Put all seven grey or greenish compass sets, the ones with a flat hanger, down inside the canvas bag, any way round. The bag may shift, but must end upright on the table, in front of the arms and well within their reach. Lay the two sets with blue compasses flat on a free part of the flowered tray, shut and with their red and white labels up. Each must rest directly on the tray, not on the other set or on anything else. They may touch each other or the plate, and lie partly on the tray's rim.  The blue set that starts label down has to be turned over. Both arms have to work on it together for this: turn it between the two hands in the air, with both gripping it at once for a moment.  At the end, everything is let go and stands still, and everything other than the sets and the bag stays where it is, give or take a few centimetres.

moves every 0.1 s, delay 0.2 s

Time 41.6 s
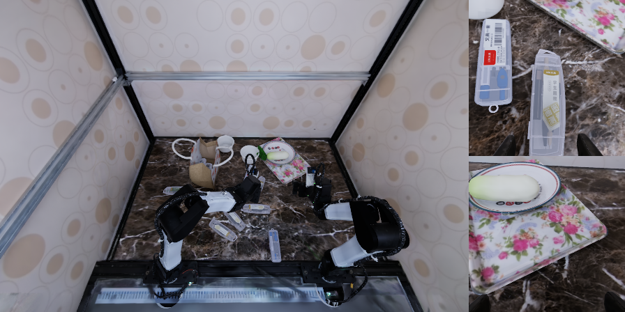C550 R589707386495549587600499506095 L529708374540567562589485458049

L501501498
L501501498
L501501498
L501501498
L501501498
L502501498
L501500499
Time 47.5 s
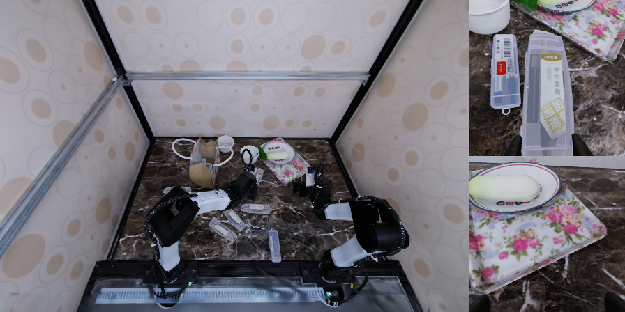C550 R589707386495549587600499506095 L525698375543564563588484456038

L457423507497494502490
L453425506496492504490
L444434507491487508490
L436444506488482511490
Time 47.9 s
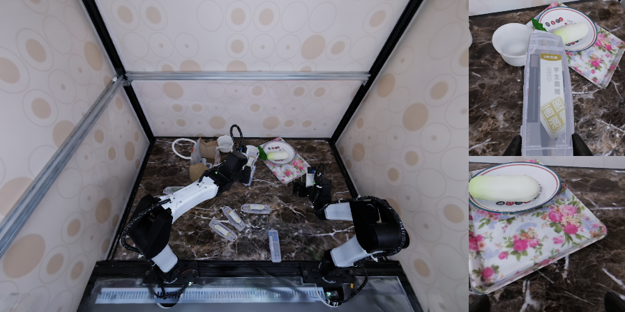C550 R589707386495549587600499506095 L515674381540563566590484460038

L425465508482481516490
L417490510477481519490
L414516511472485520490
L415527507470490519490
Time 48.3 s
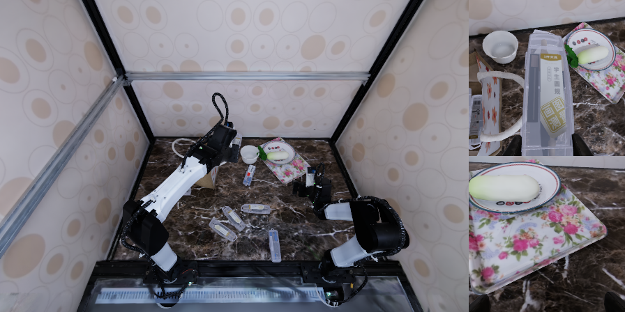C550 R589707386495549587600499506095 L498652389526569567596488476038

L429524501474496513490
L443517498478500508490
L463510493484502504490
L478503492489503502490
